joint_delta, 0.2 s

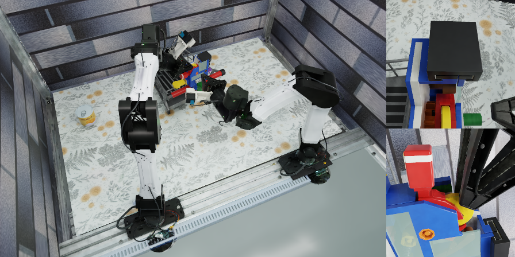R joints 58 98 44 65 52 -91, 340 -21 243, 99 9 10, -9 -14 99, 0. L joints -22 107 108 -53 45 41, 384 21 270, 13 -81 -56, -98 -18 2, 12. Camera -344 303 955, 55 -22 -81, -38 -92 0

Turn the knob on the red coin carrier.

R515502478533504481500 L511495508481506512499
